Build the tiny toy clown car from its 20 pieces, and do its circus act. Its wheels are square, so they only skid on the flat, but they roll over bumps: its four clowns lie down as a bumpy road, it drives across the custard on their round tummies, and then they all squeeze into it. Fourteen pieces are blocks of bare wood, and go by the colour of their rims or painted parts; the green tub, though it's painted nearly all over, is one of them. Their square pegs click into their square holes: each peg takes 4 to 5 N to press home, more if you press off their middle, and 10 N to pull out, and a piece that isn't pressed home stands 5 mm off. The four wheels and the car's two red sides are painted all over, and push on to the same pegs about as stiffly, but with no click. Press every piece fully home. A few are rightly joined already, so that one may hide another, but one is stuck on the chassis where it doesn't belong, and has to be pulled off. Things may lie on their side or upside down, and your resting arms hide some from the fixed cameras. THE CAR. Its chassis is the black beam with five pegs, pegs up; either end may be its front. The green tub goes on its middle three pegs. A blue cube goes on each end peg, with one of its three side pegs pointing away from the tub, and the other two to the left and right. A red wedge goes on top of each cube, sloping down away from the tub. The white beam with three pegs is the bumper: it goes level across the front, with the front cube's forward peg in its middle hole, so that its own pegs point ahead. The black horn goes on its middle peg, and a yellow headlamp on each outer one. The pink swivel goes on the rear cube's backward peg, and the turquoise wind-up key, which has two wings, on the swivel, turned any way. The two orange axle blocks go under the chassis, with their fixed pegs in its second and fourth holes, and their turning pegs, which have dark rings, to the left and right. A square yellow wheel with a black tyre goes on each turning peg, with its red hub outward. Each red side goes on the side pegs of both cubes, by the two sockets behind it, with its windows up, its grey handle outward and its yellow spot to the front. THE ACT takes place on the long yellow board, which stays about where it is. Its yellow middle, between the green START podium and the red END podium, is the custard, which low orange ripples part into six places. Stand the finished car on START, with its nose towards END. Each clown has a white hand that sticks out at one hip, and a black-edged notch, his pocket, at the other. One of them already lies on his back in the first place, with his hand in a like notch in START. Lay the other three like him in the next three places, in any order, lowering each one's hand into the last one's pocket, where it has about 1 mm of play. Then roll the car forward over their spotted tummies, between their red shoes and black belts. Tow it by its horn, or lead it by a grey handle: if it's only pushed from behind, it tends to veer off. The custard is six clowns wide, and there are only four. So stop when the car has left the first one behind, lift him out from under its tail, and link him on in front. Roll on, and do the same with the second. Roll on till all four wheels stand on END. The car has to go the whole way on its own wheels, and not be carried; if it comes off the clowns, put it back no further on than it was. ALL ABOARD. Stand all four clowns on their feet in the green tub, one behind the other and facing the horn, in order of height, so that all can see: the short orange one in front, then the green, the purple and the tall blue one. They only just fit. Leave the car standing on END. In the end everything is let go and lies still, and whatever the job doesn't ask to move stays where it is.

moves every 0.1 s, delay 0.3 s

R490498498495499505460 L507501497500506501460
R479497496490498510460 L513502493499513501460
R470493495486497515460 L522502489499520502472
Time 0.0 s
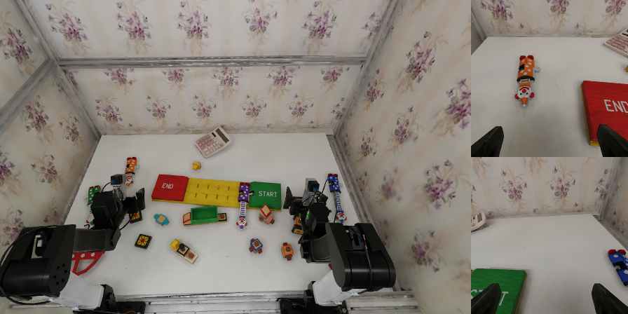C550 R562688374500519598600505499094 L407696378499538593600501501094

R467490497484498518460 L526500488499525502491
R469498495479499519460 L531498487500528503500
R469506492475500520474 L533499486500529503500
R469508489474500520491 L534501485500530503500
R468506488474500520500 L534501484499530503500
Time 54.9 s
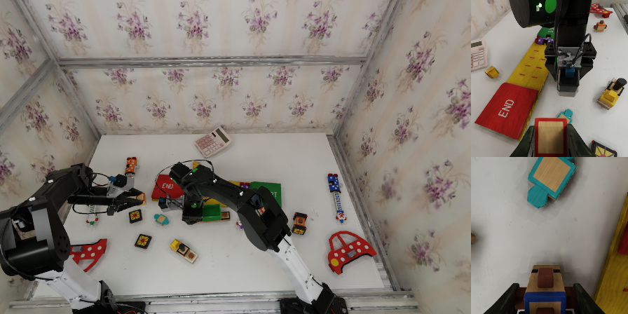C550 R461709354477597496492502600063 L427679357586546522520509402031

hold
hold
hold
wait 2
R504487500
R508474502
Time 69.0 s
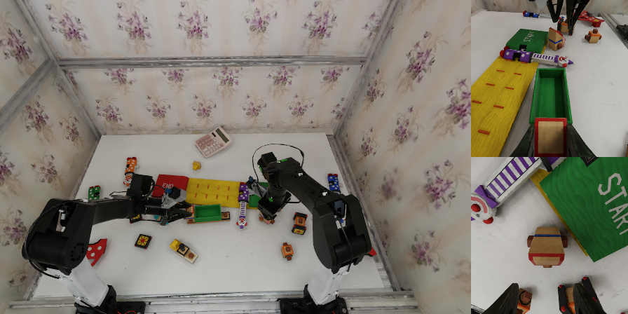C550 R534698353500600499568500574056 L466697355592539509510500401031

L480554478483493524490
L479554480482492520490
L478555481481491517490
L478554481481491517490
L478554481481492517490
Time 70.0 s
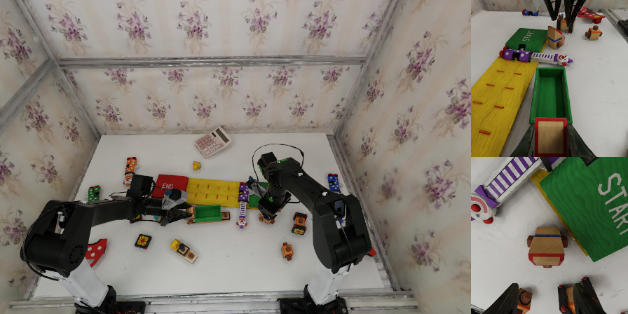C550 R534698353500600499568500574056 L466697354591541510510503401031

L480554481480492518490
L480554481480492518490
L480554481480492518490
L482545485483493515490
L485535489487494512490
L490526492491496509490
L494517495494498506490
L498508498498499503490
L501499501501500500490
L500500501500500500526
L499501502500499501526
L499501502500499501522
L499501502
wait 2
L486494500
L474489499
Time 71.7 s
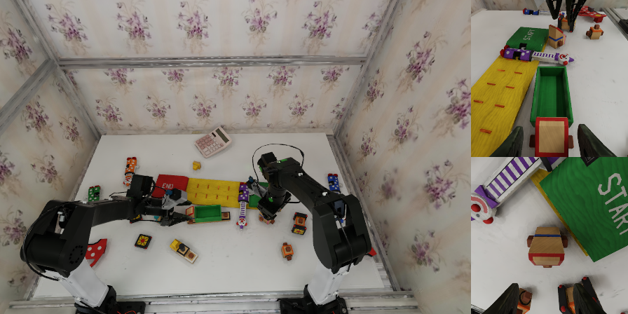C550 R534698353500600499568500574056 L466697355590541511510503401055

L476488499
L484482498501501505500
L494480494501504510500
L498482495499504517500
L499487496498502523500
L500494495496501527500
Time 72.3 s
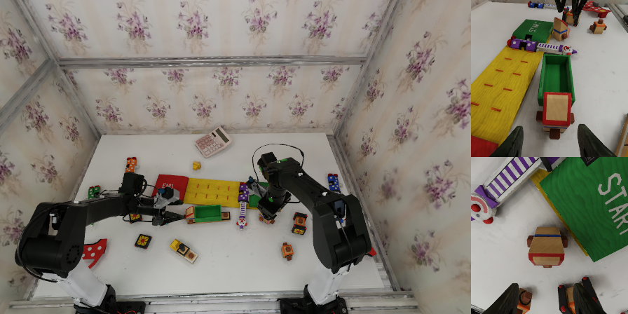C550 R534698353500600499568500574056 L459696355588545512513501401055

L499498493495500529500
L498498495494499529500
L496498496494498530500
L495499497494497530500
L494502496493497531500
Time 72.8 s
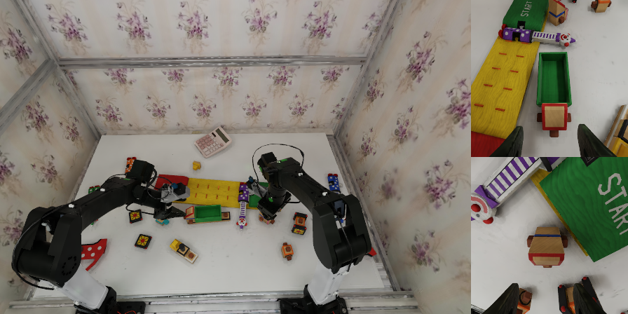C550 R534698353500600499568500574056 L462692355574567509508505400055

L493506495492496531500
L492506495492496532500
L491505495492496532500
L491503495493496532500
L489503494493496529500
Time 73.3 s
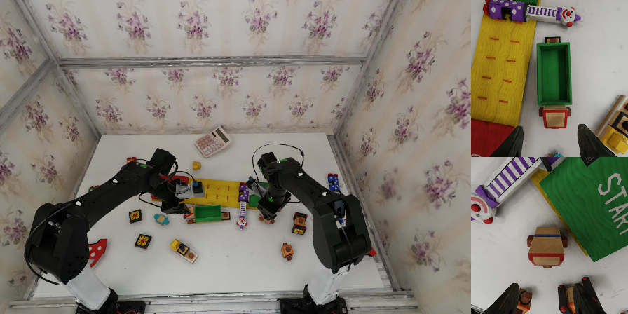C550 R534698353500600499568500574056 L465690356547588507505505400055

L487502493493496527500
L486502493494496523500
L487502494495497520500
L487504493496497515500
L489506495497498511500
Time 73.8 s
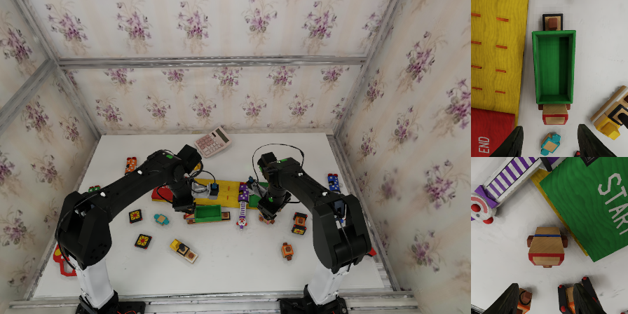C550 R534698353500600499568500574056 L467691356517598503505502400055

L490506496497498507500
L492505497497499505500
L493504496497499504500
L494504496497499504500
L494504496497499504500
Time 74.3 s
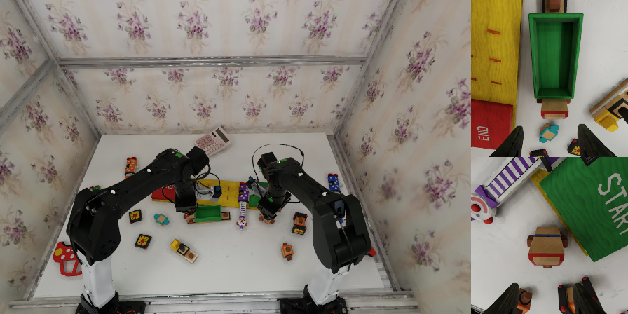C550 R534698353500600499568500574056 L466692356505600502507502400055

L494504496497500504500
L494504496497500504500
L494504496497500504500
L494504496497500504500
L494504496497500504500
L494504496497500504500
L495503496497500503500
L497501497
L498499498
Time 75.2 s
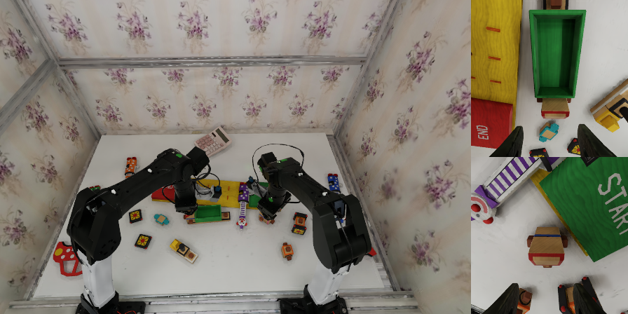C550 R534698353500600499568500574056 L465693355503600501507501400055

L499498499
hold
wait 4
L500498501
L500498501
L501498501
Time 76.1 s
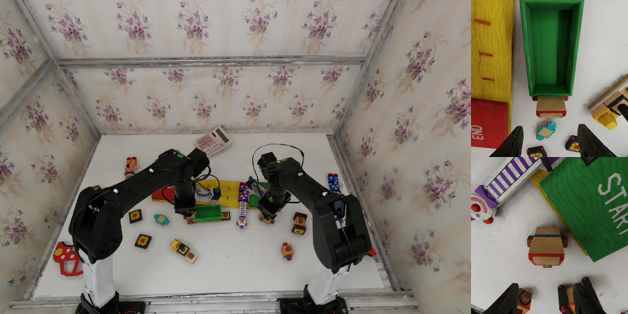C550 R534698353500600499568500574056 L464694354501600499507499400055

L501498501
L501498501
L501498502
L501504501
L502508501
L502511500501501500500
L501514500
L501515500
L502514501
L502511501
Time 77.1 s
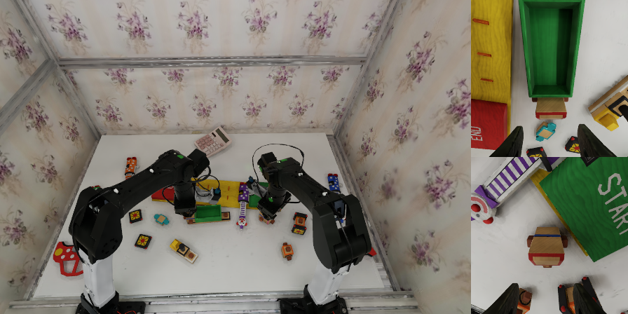C550 R534698353500600499568500574056 L464695354501600499507499400055

L502512501
L502513501
L501512500
L501510500
L501508500
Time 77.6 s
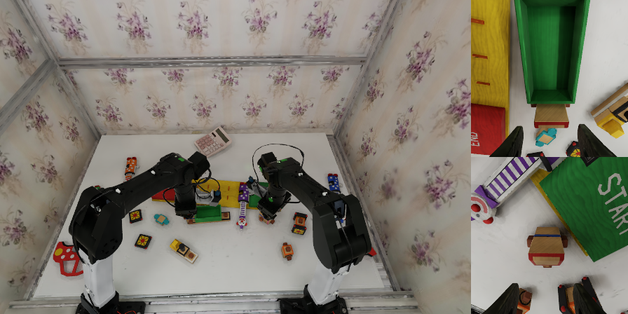C550 R534698353500600499568500574056 L464698354501600500507500400055

L501507499
L500507499
L500507499
L500507499
L500506499
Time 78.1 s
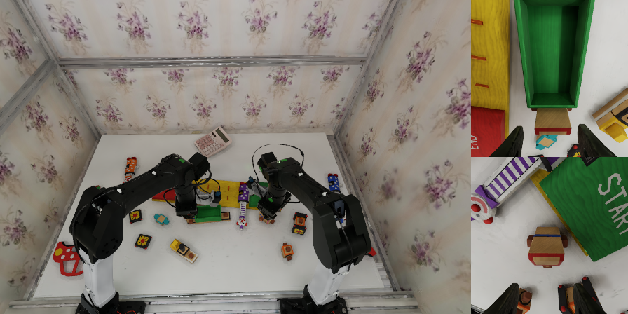C550 R534698353500600499568500574056 L464699355501600500507500400055

L500506499
L500506499
L500506499
L500506499
L500506499
L500504499
L501502500
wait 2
L501501500501500499460
L500501500500500499460
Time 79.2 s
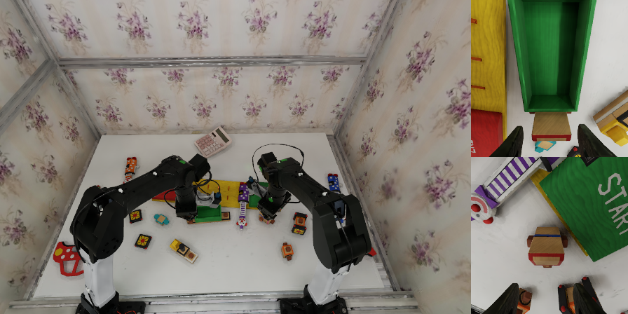C550 R534698353500600499568500574056 L464700354501600500507500400055

L500500500500500500464
L500500499500500500469
L500500500500500500469
L500500500500500500469
hold
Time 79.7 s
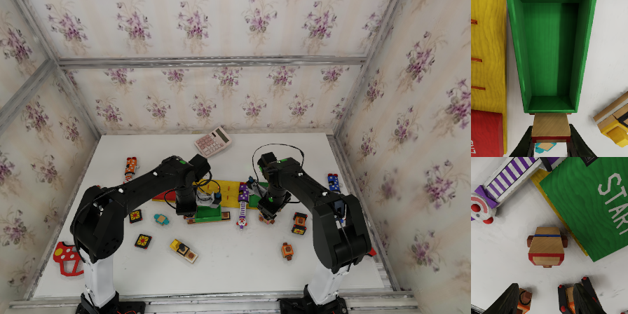C550 R534698353500600499568500574056 L464700354501600500507500400032

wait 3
L499504498499500500490
L498508496498500501490
L497511495497500502490
L495515493495500503490
L494519491494500504490
L493522490493500505490
L492526488492501505490
L491529486491501506490
L490533485490501507490
L489537483488501508490
L488537481490501508490
L487537478492501508490
L487536479492501508490
L488536481491500508490
L486536484487499506490
L483537486484498504490
L484537484484499504490
L485537484485499505490
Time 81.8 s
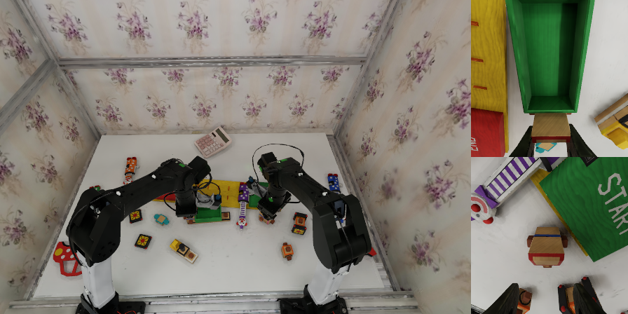C550 R534698353500600499568500574056 L464700354501600503506503400032

L489537485485500508490
L491536487485500509490
L493536488485501510490
L491536485486501509490
L490536485487500508490
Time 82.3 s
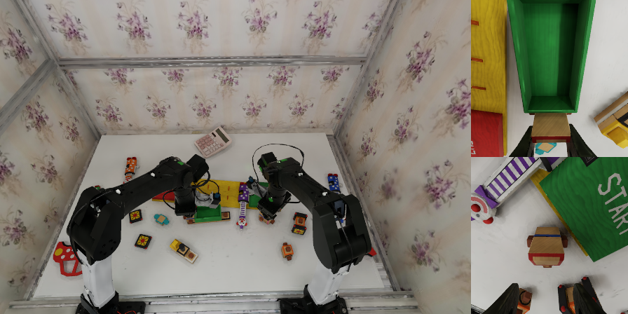C550 R534698353500600499568500574056 L464700354503600500506500400032

L491536484490500509490
L492537483492500511490
L492536484492500511490
L491537484491500510490
L488537484490499507490
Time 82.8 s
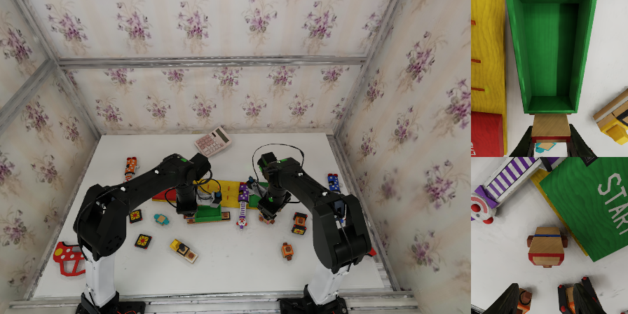C550 R534698353500600499568500574056 L464700355500600498506498400032

L485537484489499504490
L485536484489499504490
L488535484489499504490
L488536484489499506490
L488536484488500507490
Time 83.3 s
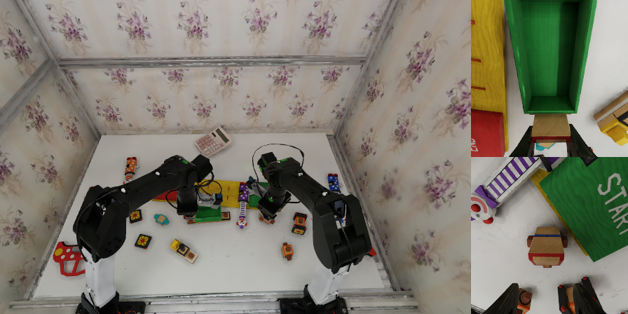C550 R534698353500600499568500574056 L465700354499600500506500400032

L488536484488500507490
L488536484488500507490
L488536484488500507490
L488536484488500507490
L488536484488500508490
L488536484489500508490
L488536484488500508490
L490527488492500506490
L493517493495499504490
L498508496497500502490
L501499500500501500490
L501499500500501500525
L500500500500500500525
L500500500500500500521
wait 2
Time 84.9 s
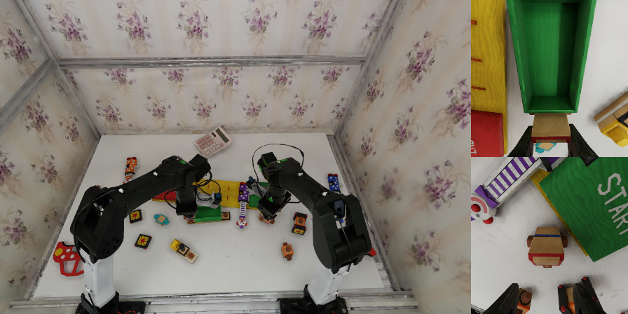C550 R534698353500600499568500574056 L464700354501600500506500400044

hold
L500488500
L500476500
L488467506500496500500
L475463511501491500500
L462473513500488500500
L452480514499485501500
L455482513501486500500
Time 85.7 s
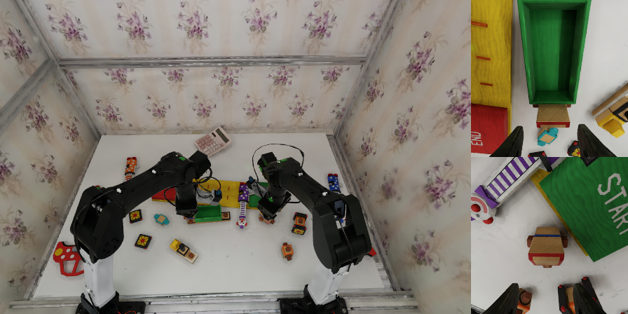C550 R534698353500600499568500574056 L464696356501600500507500400055

L458482514502486499500
L460482514503487499500
L462483513503488499500
L466483512504489499500
L473483511504491499500
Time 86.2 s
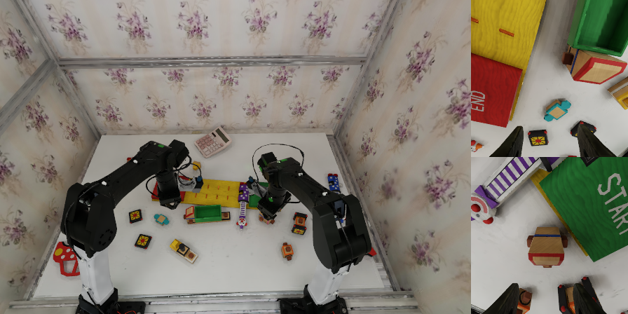C550 R534698353500600499568500574056 L447694362499600497526498403055

L478483509504492499500
L485483507504495499500
L487484506503495499500
L488485506503496499500
L488486506503496499500
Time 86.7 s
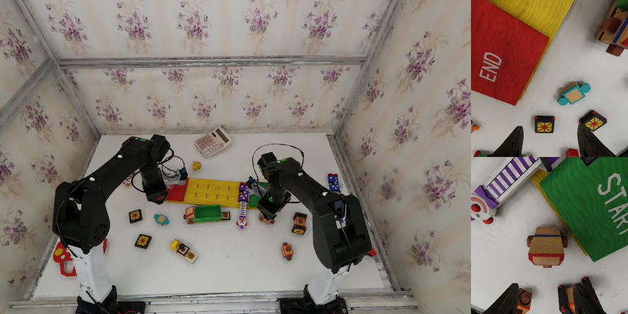C550 R534698353500600500568500574056 L435693367499600497540498408055

L488488505503496499500
L491489504502497499500
L492489504502497499500
L491489505502497499500
L490489505502496499500
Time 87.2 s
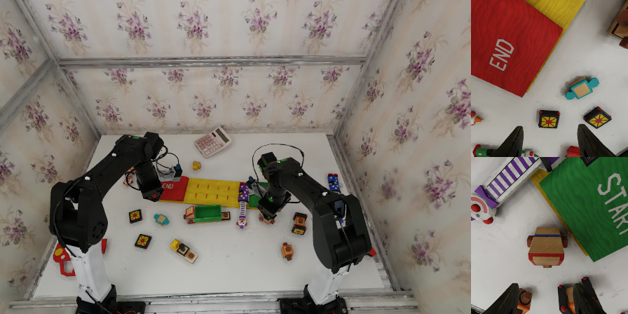C550 R534698353500600500568500574056 L431692368500600498543499410055

L492490504502497499500
L495491502
L498492502
L498492502
L498492501
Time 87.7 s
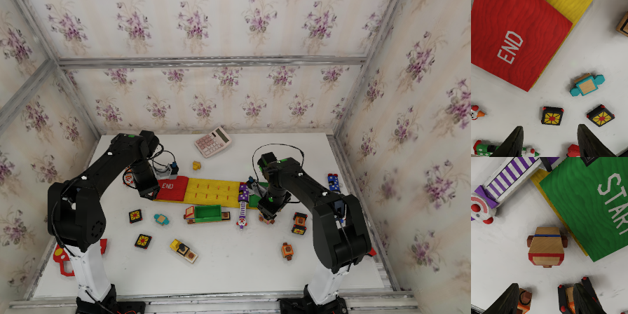C550 R534698353500600500568500574056 L429692369500600499546499411055

L498492501
L498492502
L498492502
L498492502
L498492501
L498492502
L499492501
L499492501
L499493501
L499493501
L499493501
L499493501
L499493501
L499493501
L499494500
L500496500
L500497500
L500497500
L500497500
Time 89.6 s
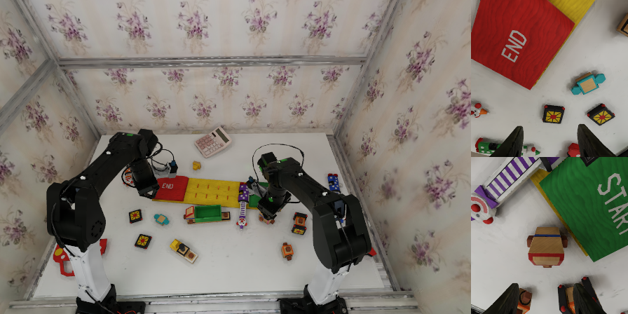C550 R534698353500600500568500574056 L428690370500600500546500411055

L500497500
R498509500 L501497500
R497518501 L501497500
R497528499 L501497500
R498537498 L501497500
R499537498 L501497500
R499533499 L501497500
R498526500 L501497500
R499522499 L501497500
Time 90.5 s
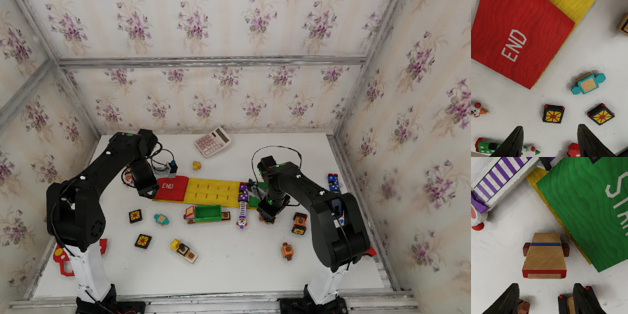C550 R534704353500600500568500574056 L428690370500600500546500411055

R499517498 L501497500
R500514496 L501497500
R500511495 L500498500
R500510494
R500510493497499499460
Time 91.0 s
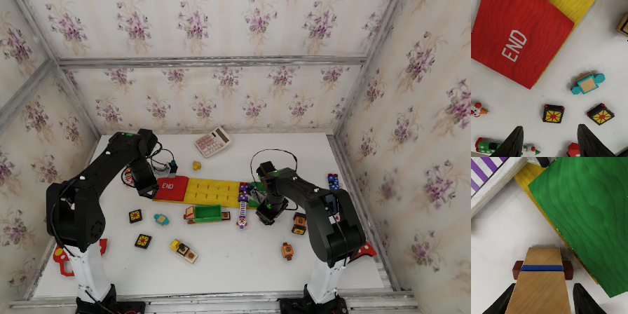C550 R534710354499600501568499574056 L428690370500600500547500411055

R501510493497500499460
R501510493497500499463
R501510493497500499470
R501510493497499499470
R501511493497499498470
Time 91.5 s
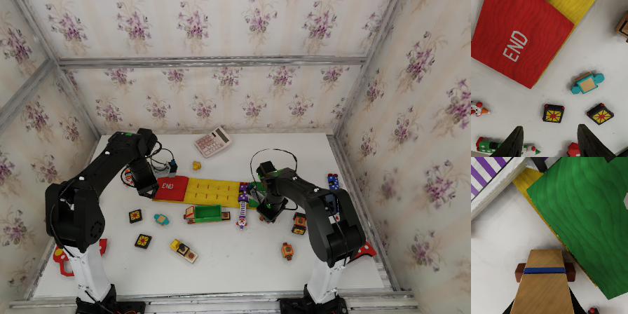C550 R534710355499600502568499574031 L428690370501600500547500411055

R501508493497500499490
R501506493497500499490
R501494493497500499490
R501483493497500499490
R493474495497495499490
R486467498499490499490
R476470500500483500490
R471478498499478500490
R470485496498475499490
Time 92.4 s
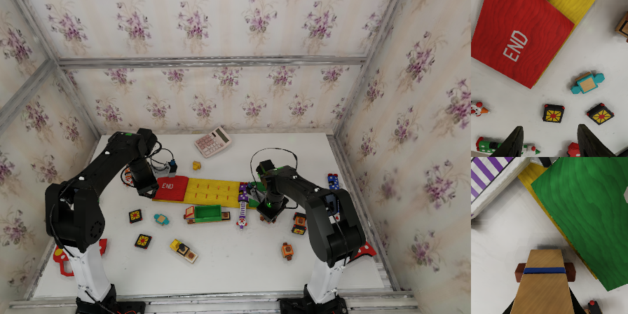C550 R533707355500600500567500574031 L428690370501600500547500412055

R470491497497474499490
R470496497497474498490
R470497498497473498490
R469497498497473498490
R469496499498473499490
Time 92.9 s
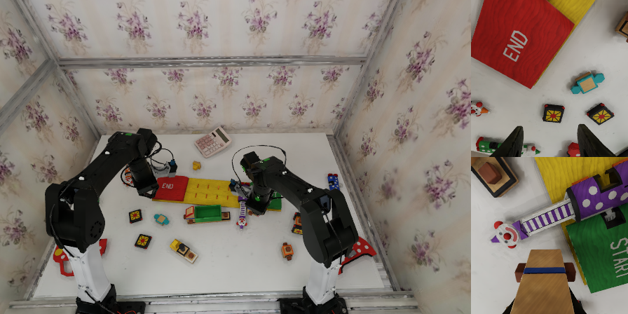C550 R521699356499600503545498589031 L428690370501600500547500412055

R470498499498474499490
R473499498497475498490
R482500498497481498490
R485502497497483498490
R488503496497485498490
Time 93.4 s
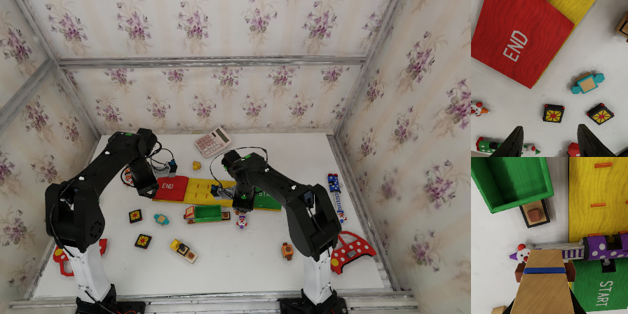C550 R509698357499600502515498599031 L428690370501600500547500412055

R489503497497488499490
R491506497498490499490
R493508496498492499490
R494510497498494499490
R495510497498495499490
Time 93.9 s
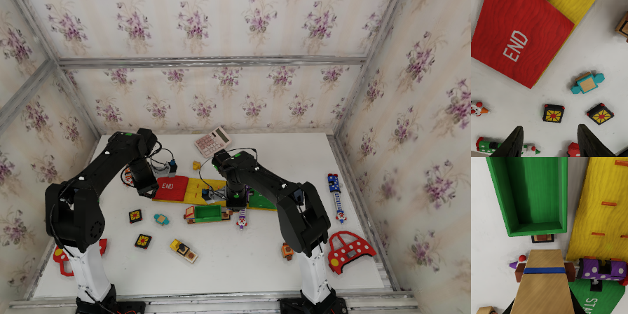C550 R503698358500600502497498600031 L428690370501600500547500412055

R496511498498496499490
R496512498498497500490
R497513497498497500490
R498512496498497499490
R499511495498497499490
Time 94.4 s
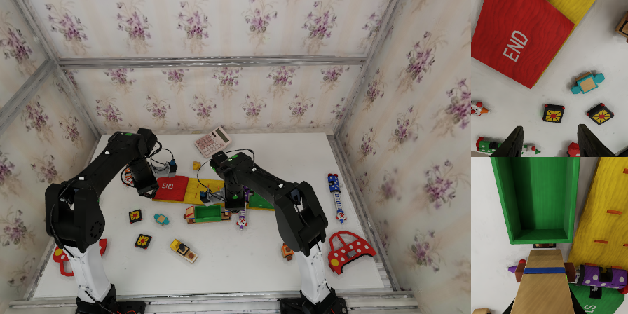C550 R502700357500600501494499600031 L428690370501600500547500412055

R499509495497498499490
R499508495497498499490
R499508495497498499490
R499508495498498499490
R499507495498498499490
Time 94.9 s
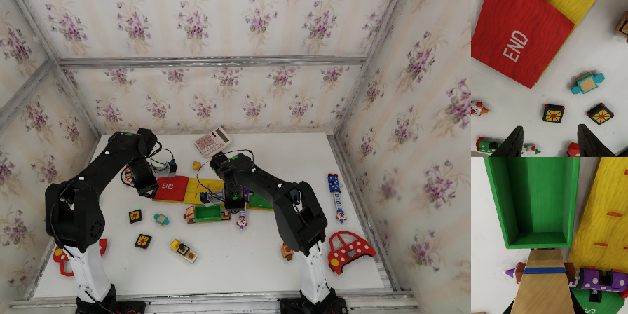C550 R502701358500600501493499600031 L428690370501600500547500412055

R499507495497498499490
R499507495497498499490
R499507495497498499490
R499507495498498499490
R498507495498498499490
R498507495498498499490
R499507495497498499490
R499507495497498499490
R499507495497498499490
R499507496498498499490
R499507496498498499490
R499506496498498499490
R499505496
R499505496
R499505496
R499504496
R499504496
R500503496
R500503497
R500503497
R498502497499499501490
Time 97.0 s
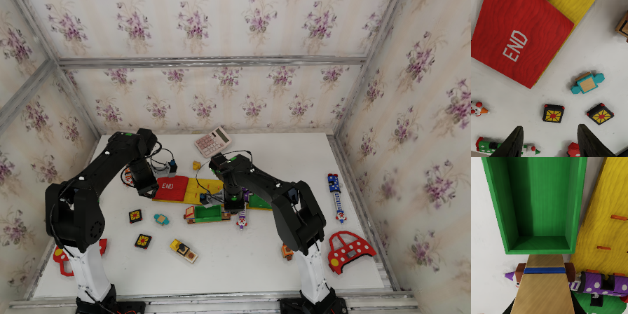C550 R501702357500600501492499600031 L428690370501600500547500412055

R495502497
R493502497499500502490
R491502497500500503490
R492502497500501503490
R494502497
R496501497
R497501497
R498501496
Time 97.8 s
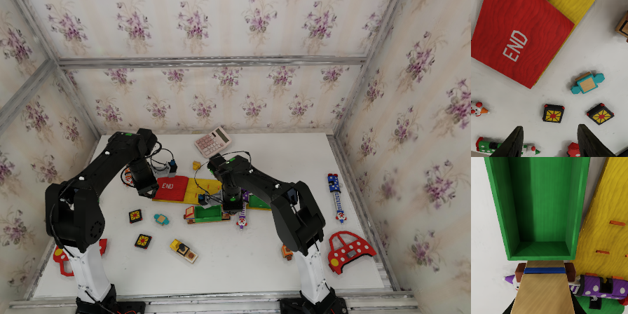C550 R500703357499600502491498600031 L428690370501600500547500412055

R498501496
R498501496
R498500496
R498500496
R498500496
R498500496
R498500496
R498500496
R498500497
R498499499
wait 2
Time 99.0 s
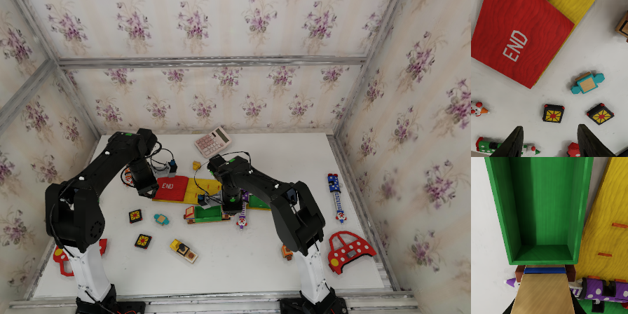C550 R499703357498600501493499600031 L428690370501600500547500412055

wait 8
R499499501501500499490
R499499501
R499498502
R500498503
R500498504
R500498504
R500499504
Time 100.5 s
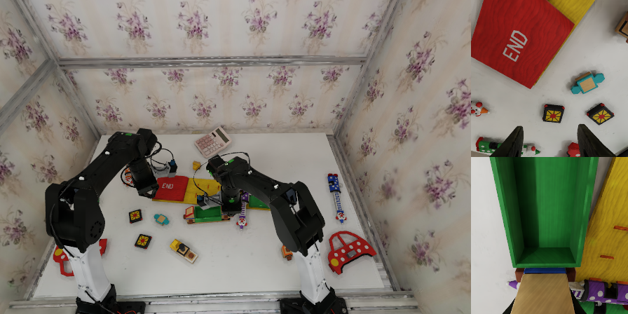C550 R498703356498600501493499600031 L428690370501600500547500412055

R500499503
R500499503
R500499503
R500499503
R500499503
R500499503
R501499503
R501500502
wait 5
R500500500
R499500499
R499503498
R500507497498500499490
R501510496497500498490
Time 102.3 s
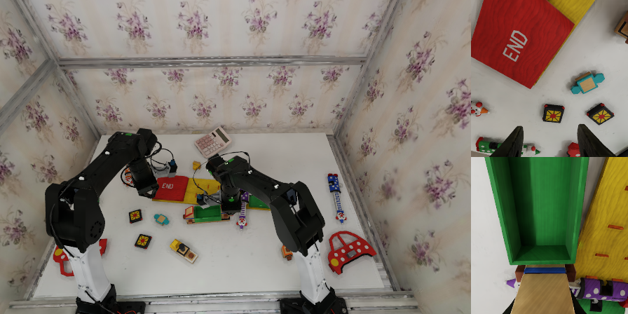C550 R498702357498600502493497600031 L428690370501600500547500412055

R501512496497500498490
R502513496496500498490
R502512496497500498490
R502515496496500497490
R503517495495500497490
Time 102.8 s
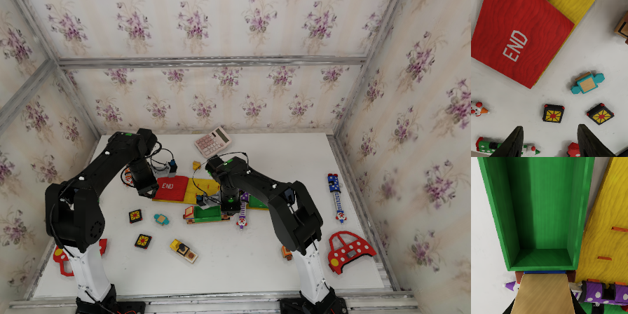C550 R498704357499600501493499600031 L428690370501600500547500412055

R503517495495500497490
R503517494496500497490
R506522492495500496490
R509527490494500495490
R511530488493500494490
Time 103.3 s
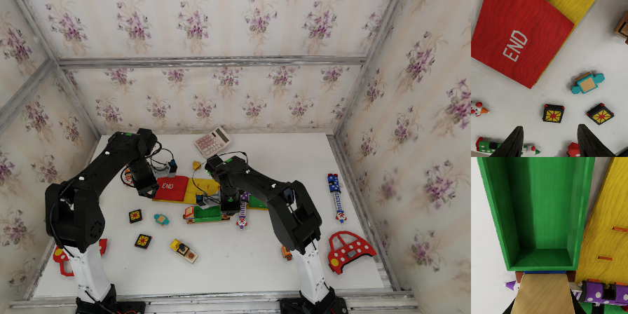C550 R498704357500600500493500600031 L428690370501600500547500412055

R513533486493500493490
R514535485492500492490
R514535485492500492490
R516537484491500492490
R518539483491500491490
R519542483490500491490
R521544482490500490490
R521543481489500490490
R520543481489500490490
R520543481489500490490
R520543481489500490490
R519543481489500490490
